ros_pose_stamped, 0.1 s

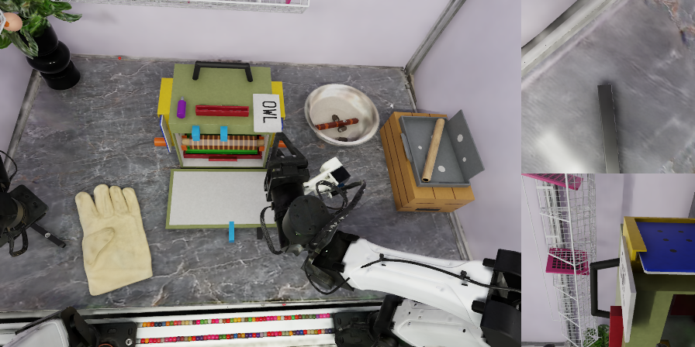R 316 -74 232, 100 9 -1, -1 -2 -100, 54. L 235 444 81, 25 38 -89, 77 -64 -6, 33. Camera 12 22 734, 44 -10 -89, -5 -99 9
right_pose: {position: {x: 0.3161, y: -0.0737, z: 0.2318}, orientation: {x: -0.529, y: 0.474, z: -0.480, w: 0.515}}
right_gripper: {position: 0.0540}
left_pose: {position: {x: 0.2348, y: 0.4438, z: 0.0809}, orientation: {x: -0.883, y: -0.407, z: -0.199, w: 0.125}}
left_gripper: {position: 0.0329}

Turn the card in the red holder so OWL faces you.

right_pose: {position: {x: 0.3161, y: -0.0737, z: 0.2319}, orientation: {x: -0.529, y: 0.474, z: -0.480, w: 0.516}}
right_gripper: {position: 0.0542}
left_pose: {position: {x: 0.2330, y: 0.4493, z: 0.0801}, orientation: {x: -0.869, y: -0.449, z: -0.178, w: 0.111}}
left_gripper: {position: 0.0317}
